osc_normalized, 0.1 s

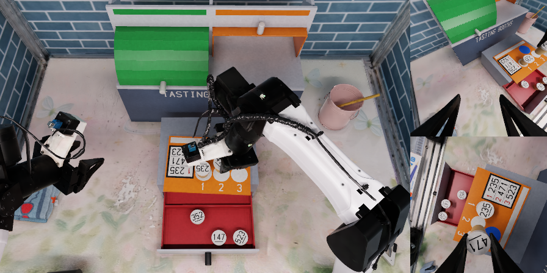R 273 -32 204, -10 33 -94, 95 32 1, 36. L 268 250 259, 63 -44 -64, -57 -82 0, 66. Camera 2 -4 867, 45 1 -89, 1 -100 -1

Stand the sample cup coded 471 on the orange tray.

[0.005, 0.006, -0.016, 0.004, -0.005, 0.001, 0.35, 0.000, 0.000, 0.000, 0.000, 0.000, 0.000, -0.42]
